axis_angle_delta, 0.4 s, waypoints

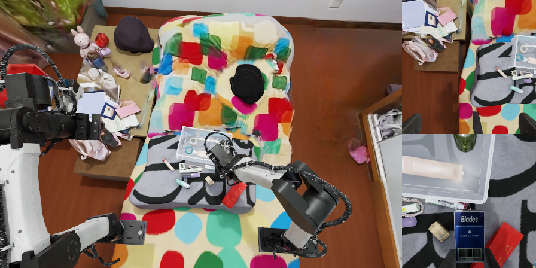R 267 -90 137, 29 -2 -96, -1 -100 2, 26. L 276 352 478, 45 -1 -89, -1 -100 0, 94. Camera 26 17 1016, 41 1 -91, 5 -100 1

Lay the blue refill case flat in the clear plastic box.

right position: 4.2 2.9 -0.6; rotation: -0.02 0.19 0.98 36.6; gripper: 1.5
left position: 0.0 0.0 0.0
